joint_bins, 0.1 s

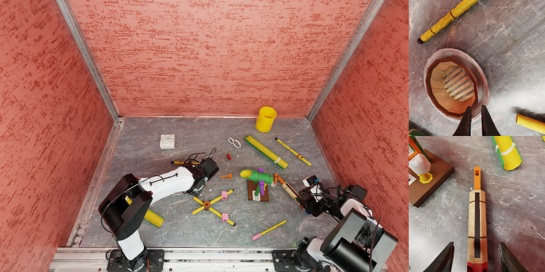R joints -45 73 29 -33 -45 -71, 227 -367 57, 60 38 -70, 52 -85 -1, 49. L joints -45 99 63 -46 -25 -14, 279 126 61, 38 22 -90, -42 -83 -38, 13. Camera -116 61 883, 63 -1 -77, 0 -100 1

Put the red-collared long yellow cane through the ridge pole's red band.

128 128 128 128 128 128 132 128 128 128 128 128 128 33
